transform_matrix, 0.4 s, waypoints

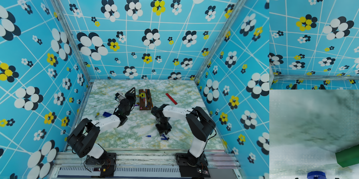R 163 -139 19, -35 -9 -93, 27 -96 -1, 40. L 396 85 266, 96 -28 5, -3 9 100, 27. Camera -118 69 883, 64 1 -77, 1 -100 -1
right matrix: 0.899 0.266 -0.347 0.163 0.251 -0.964 -0.089 -0.139 -0.359 -0.007 -0.933 0.019; gripper: 0.040
left matrix: 0.279 -0.030 0.960 0.396 0.957 0.092 -0.275 0.085 -0.080 0.995 0.054 0.266; gripper: 0.027

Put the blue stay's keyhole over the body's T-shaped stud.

right matrix: 0.898 0.243 -0.368 0.162 0.227 -0.970 -0.085 -0.138 -0.377 -0.008 -0.926 0.015; gripper: 0.041
left matrix: 0.280 -0.030 0.959 0.396 0.957 0.084 -0.277 0.085 -0.073 0.996 0.052 0.267; gripper: 0.028
